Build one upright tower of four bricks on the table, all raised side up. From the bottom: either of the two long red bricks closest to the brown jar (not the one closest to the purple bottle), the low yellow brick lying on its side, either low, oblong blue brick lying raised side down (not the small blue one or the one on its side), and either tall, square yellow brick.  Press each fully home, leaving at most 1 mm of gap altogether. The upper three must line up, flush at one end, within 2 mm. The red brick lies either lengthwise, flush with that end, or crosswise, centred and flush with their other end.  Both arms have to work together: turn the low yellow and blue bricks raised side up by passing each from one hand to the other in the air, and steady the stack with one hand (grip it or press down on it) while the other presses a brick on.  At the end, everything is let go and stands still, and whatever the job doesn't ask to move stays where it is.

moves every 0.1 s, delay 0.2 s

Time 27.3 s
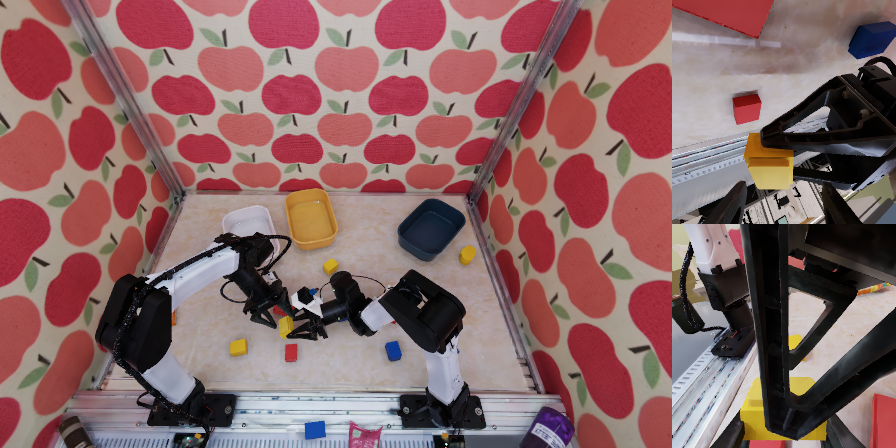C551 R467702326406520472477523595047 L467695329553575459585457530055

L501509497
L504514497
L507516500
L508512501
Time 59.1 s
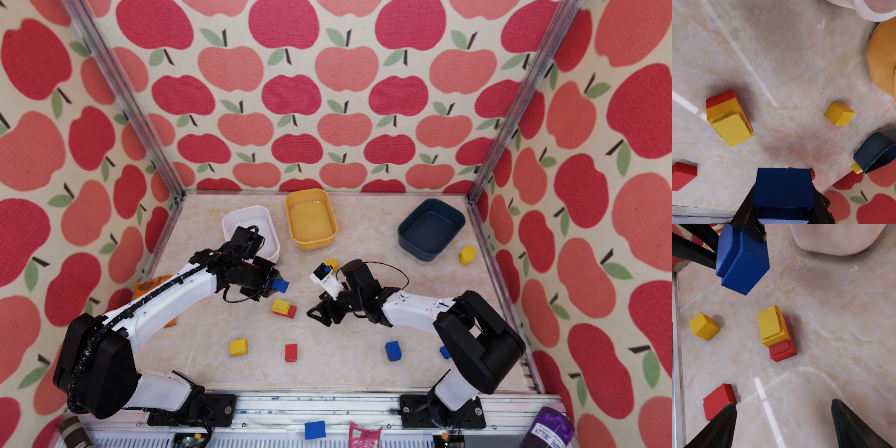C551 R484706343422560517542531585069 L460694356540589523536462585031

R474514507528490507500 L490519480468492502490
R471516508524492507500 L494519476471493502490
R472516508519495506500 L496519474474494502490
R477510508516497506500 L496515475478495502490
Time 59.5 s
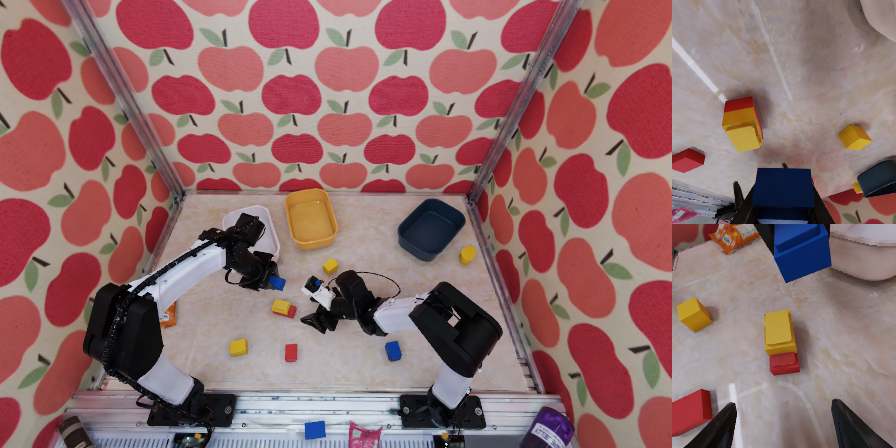C551 R477712343418554520531512594069 L458698358537593505530483594031

R479503510513498506500 L497512478483496501490
R480499512511500507500 L498510479487497501490
R482500511508500506500 L499510479489498501490
R485502508506500505500 L499511479489498501490
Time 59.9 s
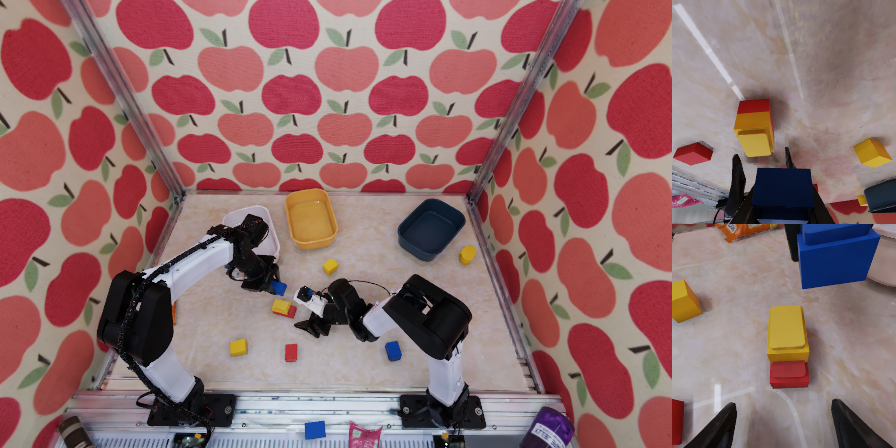C551 R473718344417551521527505596069 L458701356537593498528492596031

R487503506505500504500 L499512479489498501490
R487504506504501503500 L499514478489498501490
R487505505504501503500 L499515477489499502490
R488505505504501503500 L500515477489499502490
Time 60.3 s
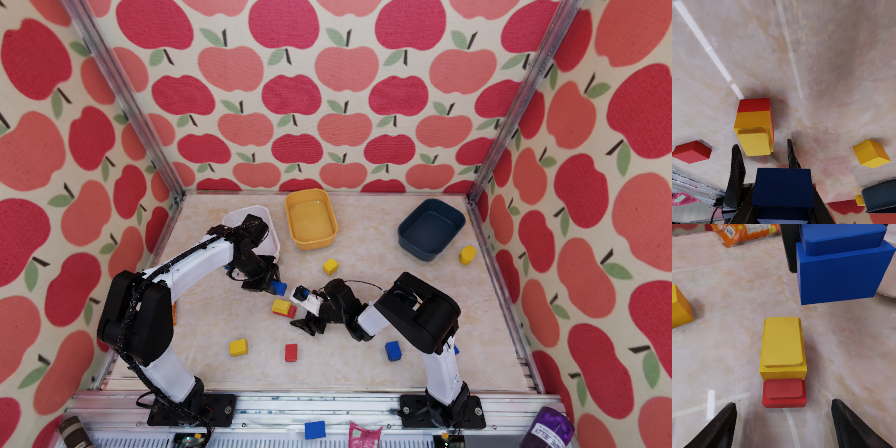C551 R470719345416549522527503596069 L458701356537593498526492596031

R491504505503501503500 L500513478490500502490
R493502504503501503500 L499512478490500502490
R494500504503501503500 L497512478490499502490
R495500503503501503500 L497511478489499502490
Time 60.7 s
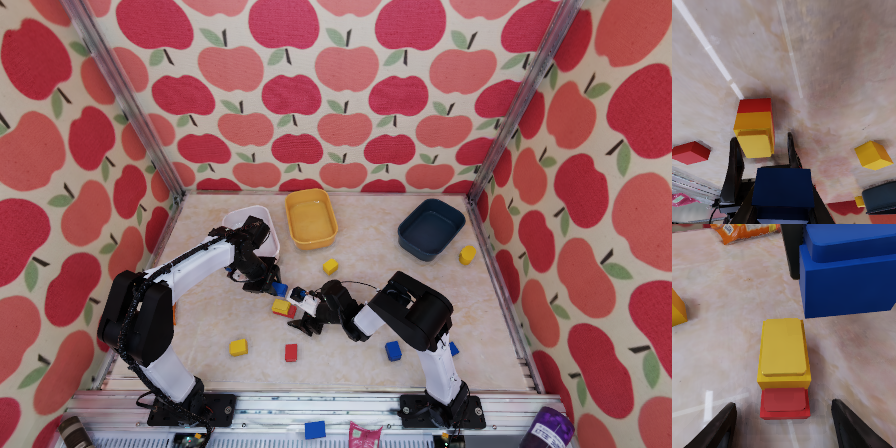C551 R468720345416549522527502596069 L459702356537593498526492596031

R495500503503501503500 L497511478489500502490
R495500503503501503500 L498508482491500501490
R495500502502500503500 L498506485493500501490
R496498502 L498503490495500501490
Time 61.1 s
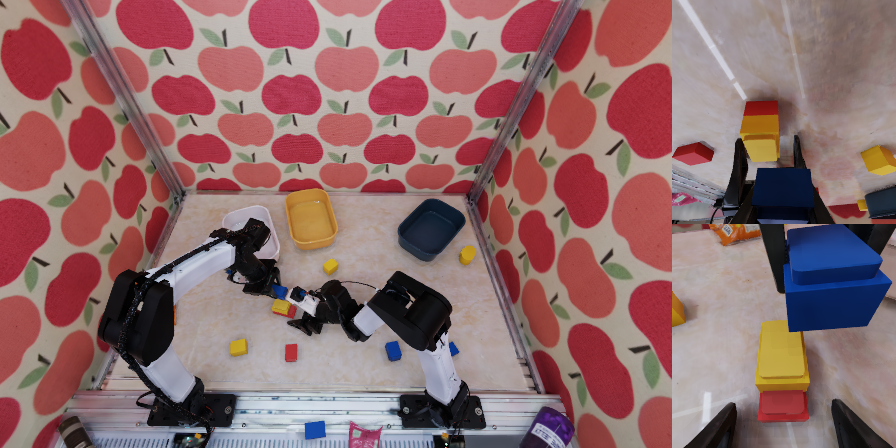C551 R468721346416549523527501596069 L459704353537593494525496597031

R497496502 L499501495
R499497501
hold
hold
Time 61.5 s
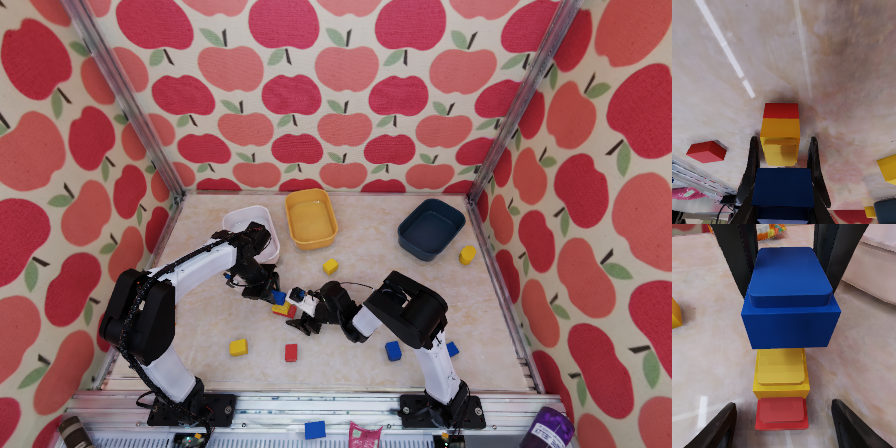C551 R467720346415546524527500596069 L458705350536593489525501597031

L501499502
L501499502
L501499502
L501498502
L500498502
L500498502
L500498502
R500501499499500499460 L500498502
R500501499499500499460 L500499502
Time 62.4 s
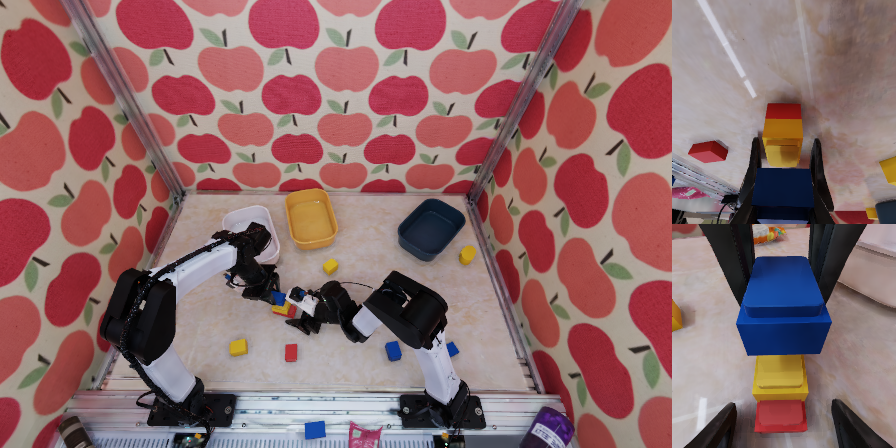C551 R467720346414546524527500596069 L458705350536593489525502597031

R500501499499500499472
R500501499500500499492
R500501499500500499492
R500501499500500499493
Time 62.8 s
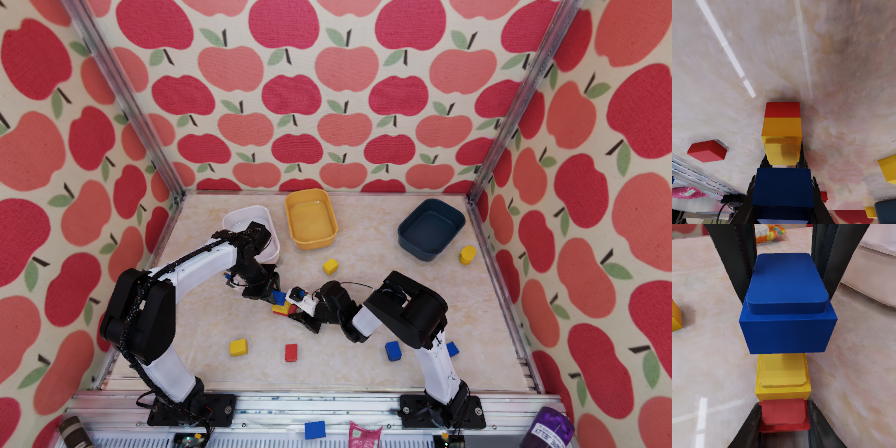C551 R467720346414546524527500596031 L458705350536593489525501597031

R501502499 L501504500
R502503499 L502508499
R502503499 L503511498
R502503499 L504513497
R502503499 L502513496
R502503499 L501514496
R502503499 L500513497
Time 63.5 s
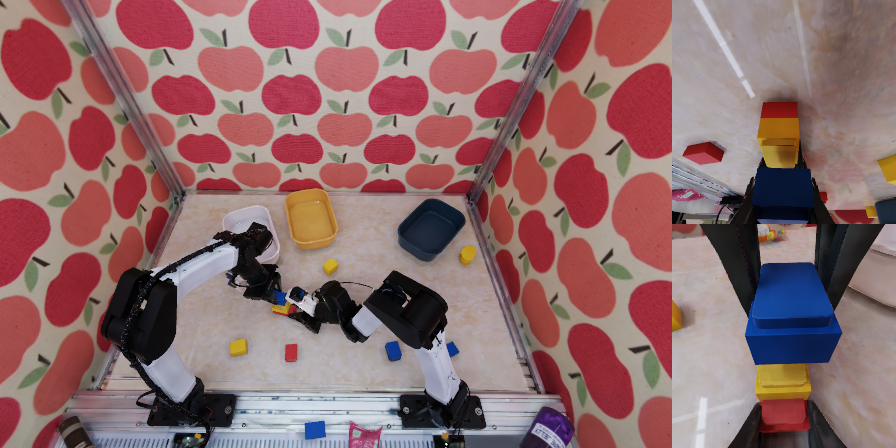C551 R467720346415546524527500596031 L459707350536593490526501597031

R502503499 L500513497
R502503499 L500513497
R502503499 L500512497
R502503499 L499511497
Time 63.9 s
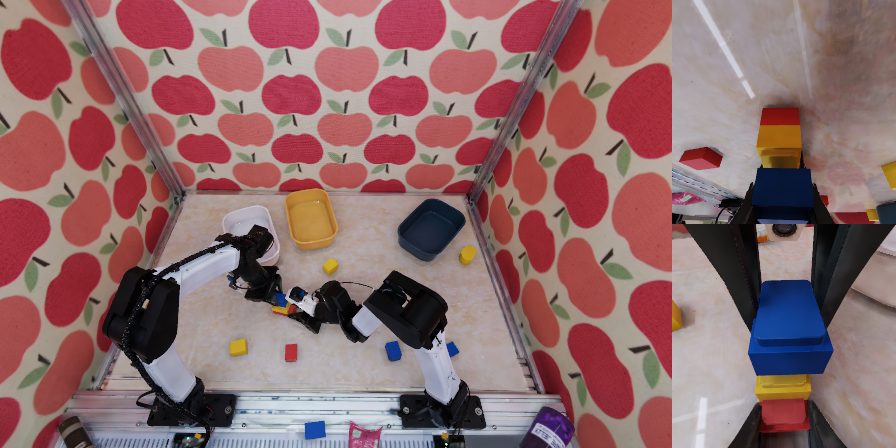C551 R467720346415546524527500596031 L459709351536593490526500597031

R501503499 L499509497
R501503499 L499508497
R501503499 L499507496
R501503499 L499507496
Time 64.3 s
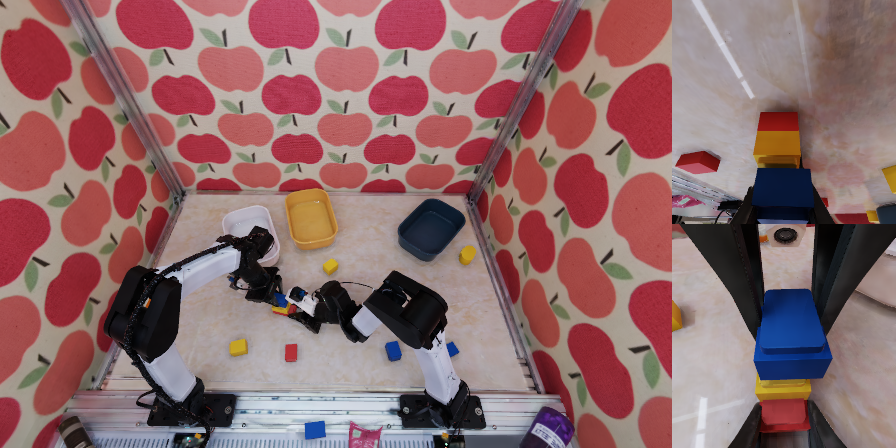C551 R467720346415546524527500596031 L459710351536593490526500597031

R501503499 L499506496
R501503499 L500504498
R501503499 L500502499
R501503499 L500502499
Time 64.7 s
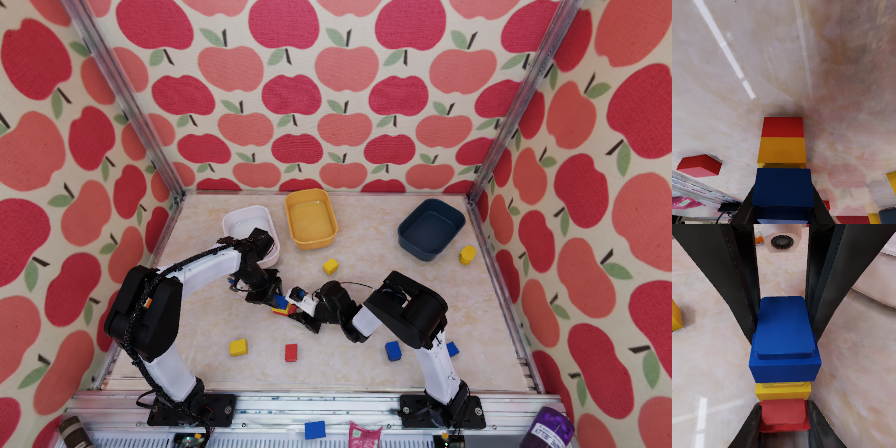C551 R467720346414546524527500596031 L459711350536593490525501597031

R501503499 L500502499
R501502499 L500502499
R501502499 L500502498
R501502499 L499502498
R501502499 L499502498
R501502499 L499502498
R501502499 L499502499
R501502499 L499502498
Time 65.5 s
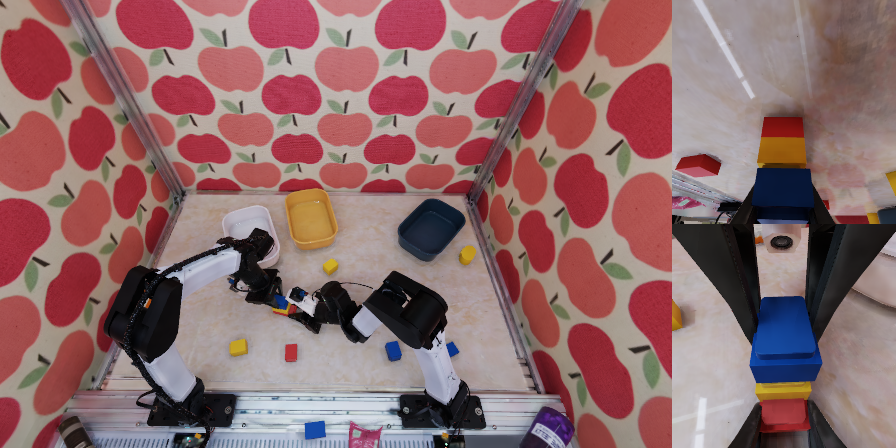C551 R467720346415546525528500596031 L459711350536593490525501597031

R501502499 L497502496494499501490
R501502499 L495503493488499501490
R501502499 L497503494490502500490
R501502499 L497503493492506499490
R501502499 L498503492493501500490
R501502499 L499503493491495501490
R500502499 L500503492493499500490
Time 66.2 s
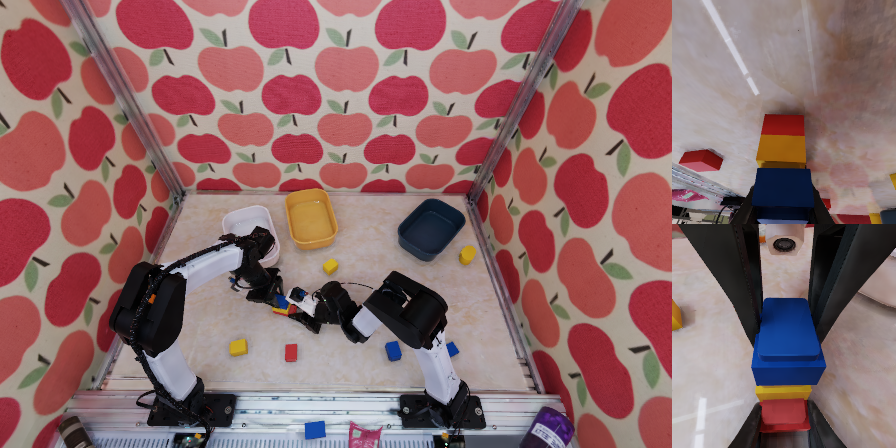C551 R467720346414546525528500596031 L460711350537592486527504596031

R500502499 L501502490495505499490
R501502500 L502502489493502499490
R500502499 L502502488490496500490
R500502499 L503502487492500499490
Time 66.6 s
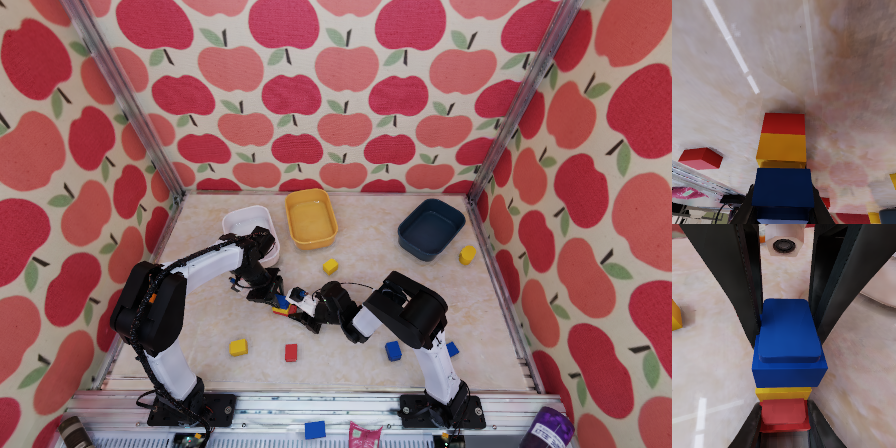C551 R467720346414546525528500596031 L460711350538591485526505596031

R500502499 L503502486494506498490
R500502500 L503502486492503499490
L503501486490498500490
R500502500 L500505488495500503490
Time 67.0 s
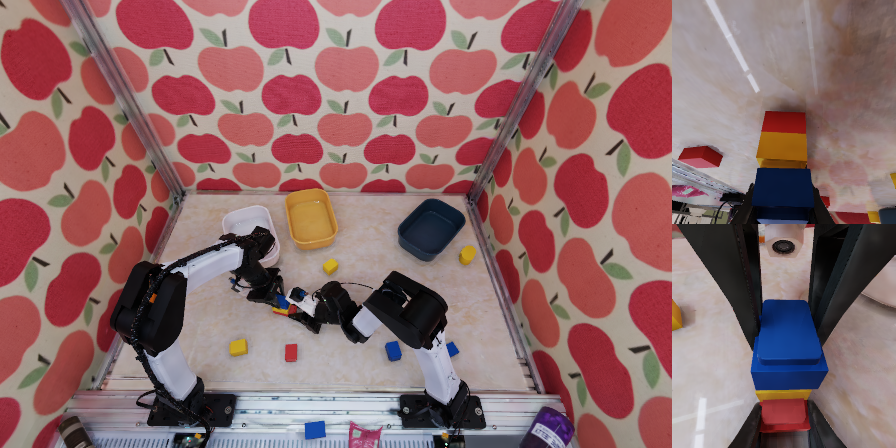C551 R467720346414546525528500596031 L460711350538591485526505596031

R500502500 L498508489499504506490
L496510492501500509507
L495512496502496511500
L495512497500494510500
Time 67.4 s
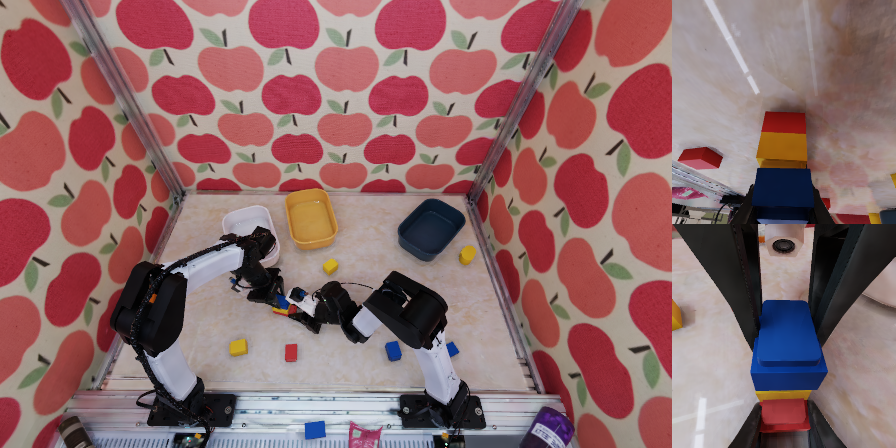C551 R467720346414546525528500596031 L460711350535593487526504596031

L494512496500501507500
L493513495501508505500
L493513494499506505500
L492514493497503505500
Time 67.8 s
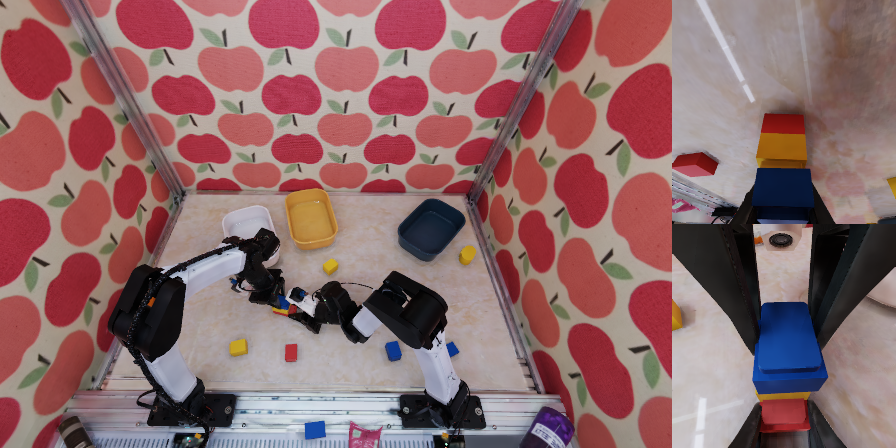C551 R467720346414546525528500596031 L461711350532594490524502597031

L494510496497500503500
L496506498498500500500
L496506498
L496507497
L495507497
L495507497
L495507497
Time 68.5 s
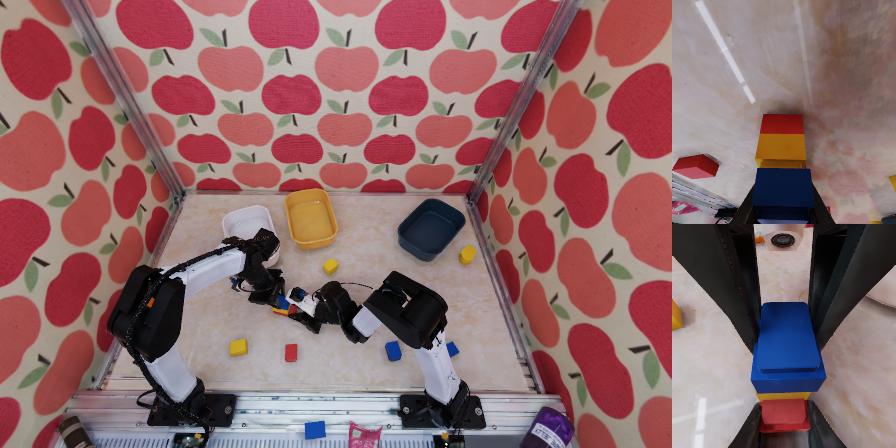C551 R467720346414546525528500596031 L461711350532594490525501597031

L495507497
L495507497
L495507497
L495507497
L495507497
L495507497
L495507497
L495507497
L492504496493500499500
L489501495488500496500
L491502495488499496500
L493502494490499498500
L494503493495503500500
L494504493497507501500
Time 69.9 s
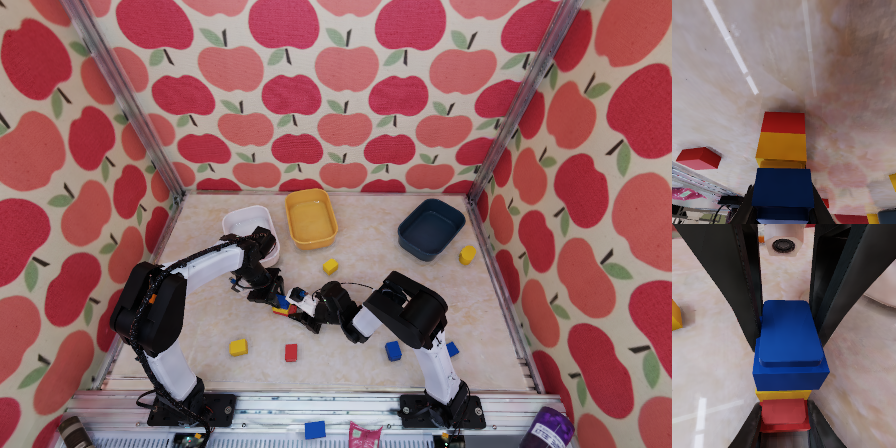C551 R467720346414546525527500596031 L460711350538591485524506597031

L496504492495502501500
L497503493492495502500
L498503492493499501500
L499503491495504499500
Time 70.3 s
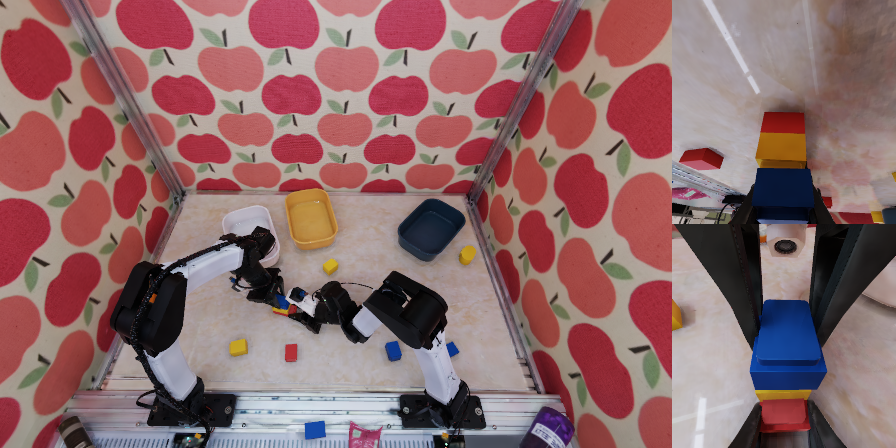C551 R467720346414546525527500596031 L460711350538591485526505596031

L500502489493501500500
L501502488490496500500
L501502487491500499500
L502501486493505498500
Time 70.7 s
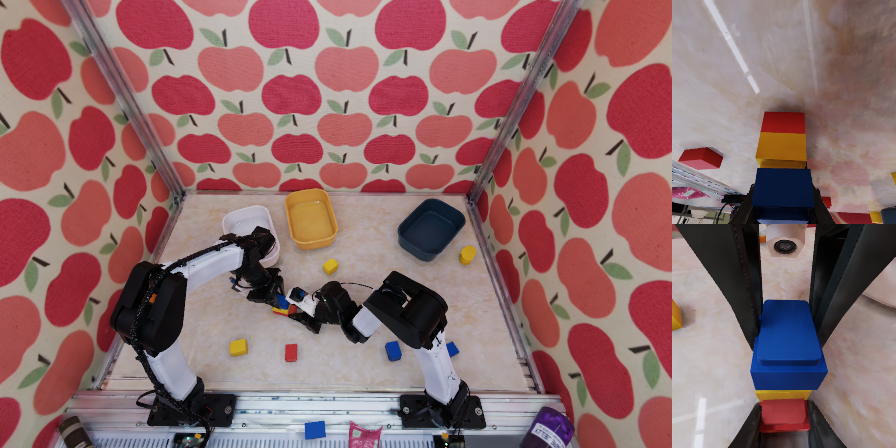C551 R467720346414546525527500596031 L460711350538591485526505596031

L502501486492502498500
L503501486490497499500
L500504487494500502500
L497508488499503505500
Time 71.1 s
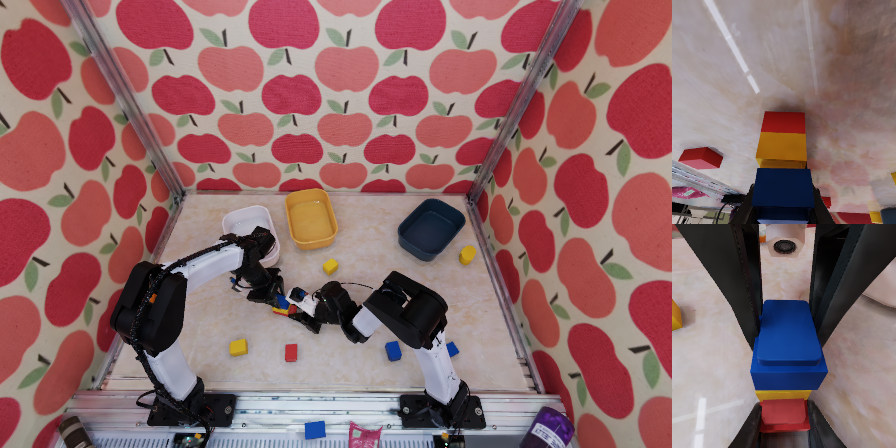C551 R467720346414546525527500596031 L460711350538591485526505596031

L496510492501500509500
L495512495501495511500
L494512496499494510500
L493512495499501507500
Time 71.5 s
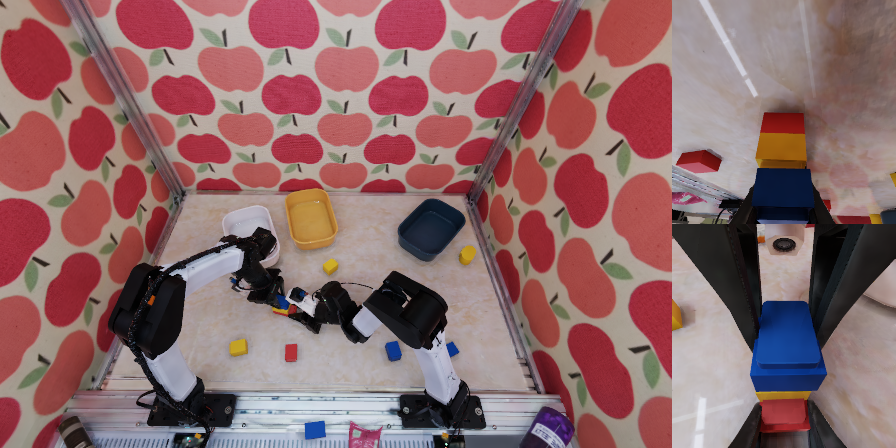C551 R467720346414546525527500596031 L461711350534593489525503597031

L493513494500508506500
L492513494499506505500
L492514493498503505500
L494510495498501503500
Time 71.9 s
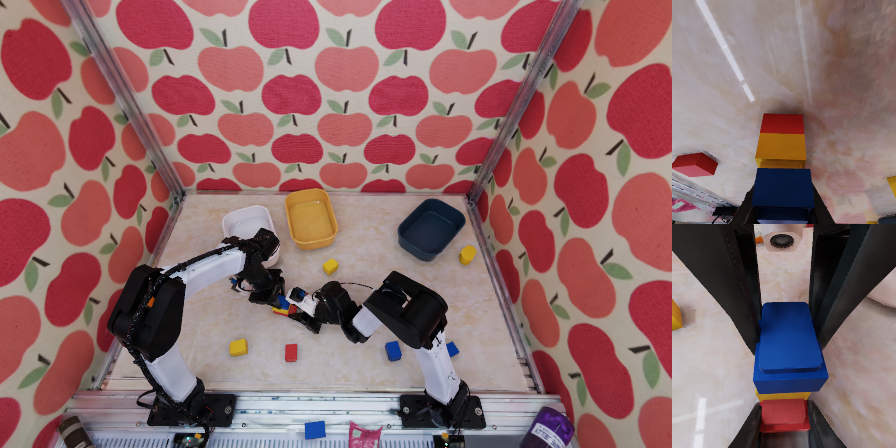C551 R467720346414546525527500596031 L461711350532594490525502597031

L496506497498500501500
L496507497
L496507497
L495507497
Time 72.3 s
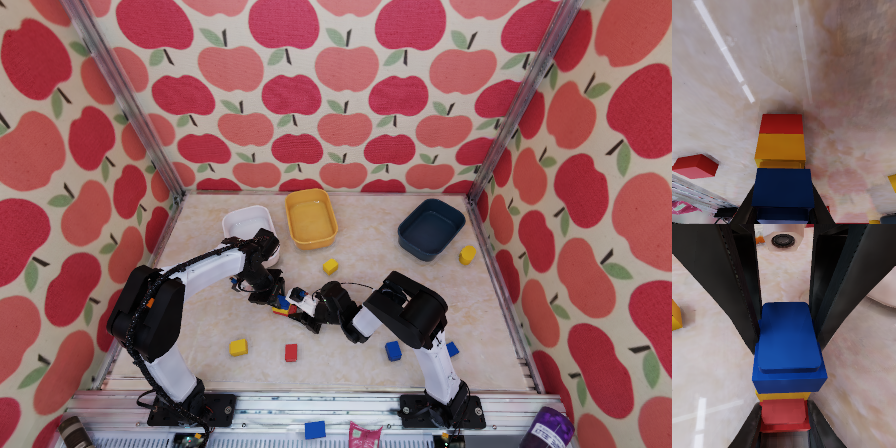C551 R467720346414546525527500596031 L461711350533594490525501597031

L495507497
L495507497
L495507497
L495507497
L495507497
L495507497
L495507497
L495507497
L495507497
L495507497
L498501499498500501500
L500495500499500500500
L497491500498500498500
L494488500498500496500
L493484501498500496500
L493481501498501497500
L495482503
L498482505501501497500
L499484506501500497500
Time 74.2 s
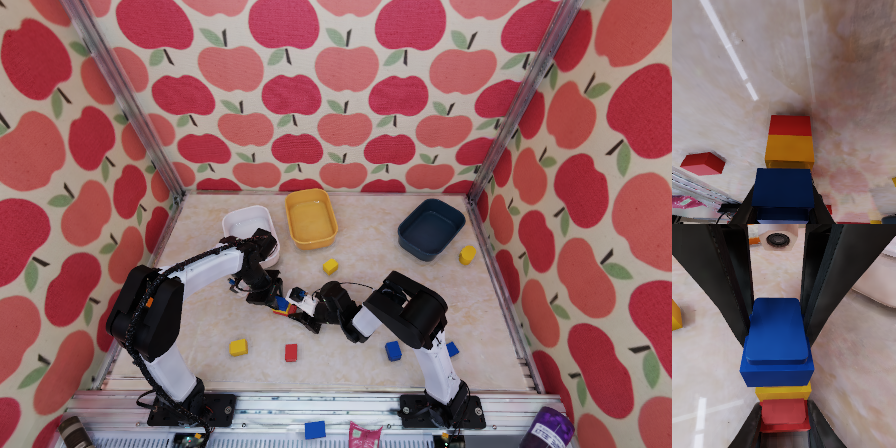C551 R467720346414546524527500596031 L459710348533593487525504597031

R501502499 L499485506502500497500
L499485506502500497500
L499485507502500497500
L499486506502500497500
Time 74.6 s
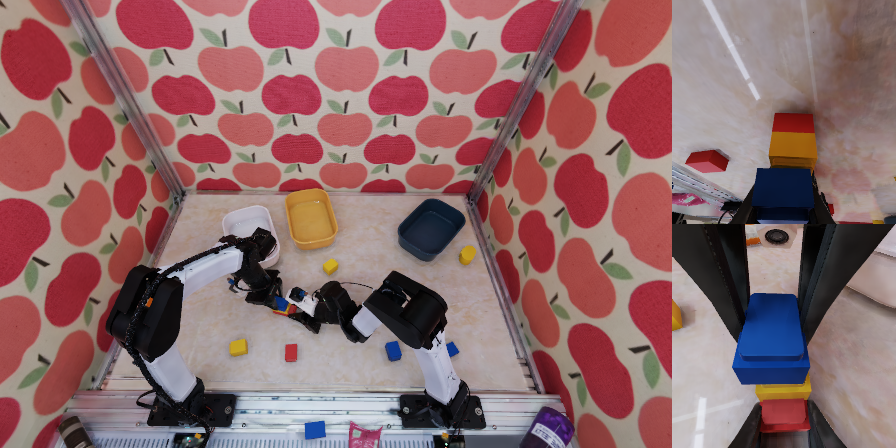C551 R467720346414546524527500596031 L459710348533593486526505597031

L500489504
L500493500
L501496500
L500498501
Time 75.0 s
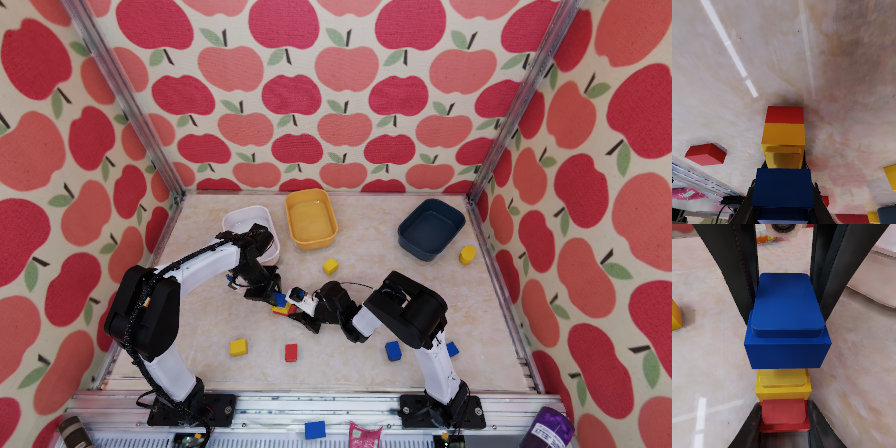C551 R467720346414546524527500596031 L459707350536593487526503597031

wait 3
L502504500
L503507499
L503510499
L503510498
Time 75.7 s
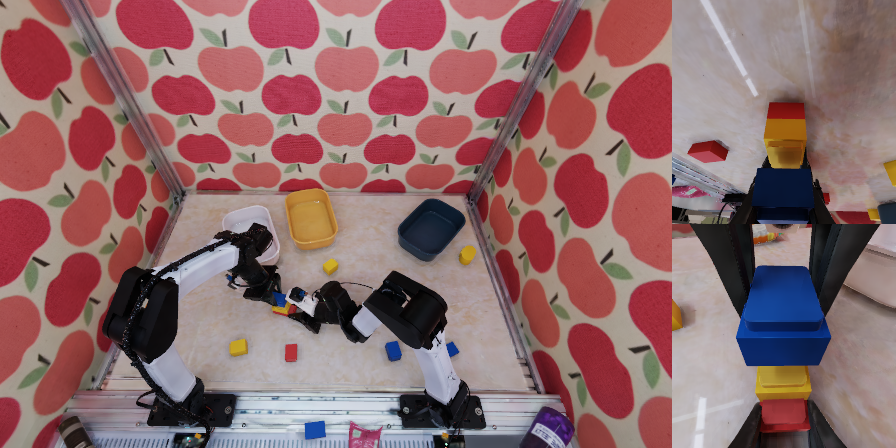C551 R467720346414546524527500596031 L459706350536593488526503597031

L501512497
L500514496
L500514496
L500514496
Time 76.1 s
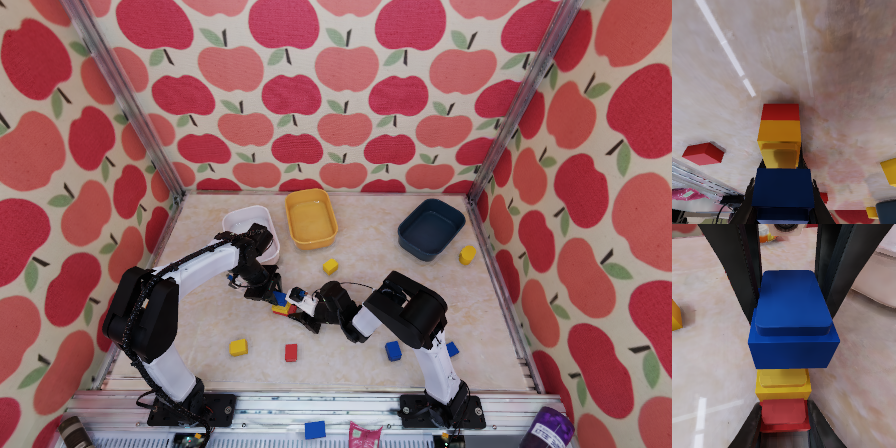C551 R467720346414546524527500596031 L459707351537592489526501597031

L501514497
L501514496
L500513496
L500513495
